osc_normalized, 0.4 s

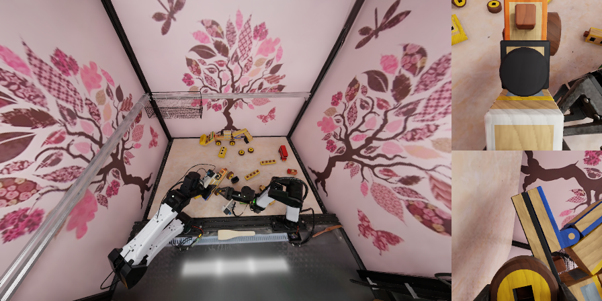R 172 103 99, 33 93 -13, -16 19 97, 51. L 183 143 182, 52 -58 -62, -74 -67 1, 31. Camera -140 80 871, 64 -3 -77, -4 -100 0

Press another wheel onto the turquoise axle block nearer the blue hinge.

[-0.001, -0.008, 0.007, 0.015, -0.001, 0.003, -0.34, 0.000, -0.011, 0.000, 0.009, -0.004, 0.011, 1.00]
